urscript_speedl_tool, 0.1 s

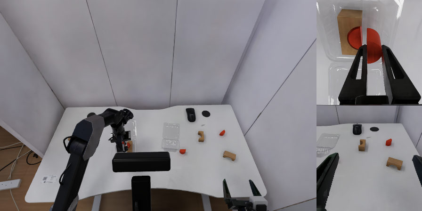R 298 649 177, 2 9 100, 100 2 -2, 92. L -200 826 436, 0 100 -1, -99 0 -15, 17. Camera 891, 0 75 66, 100 0 0

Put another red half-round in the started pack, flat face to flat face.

speedl(in_tool([0.000, 0.000, 0.000, 0.00, 0.00, 0.00]), a=5) # right
rq_move(0) # right
speedl(in_tool([0.002, -0.013, 0.028, 0.01, -0.02, 0.00]), a=5) # left
rq_move(227) # left
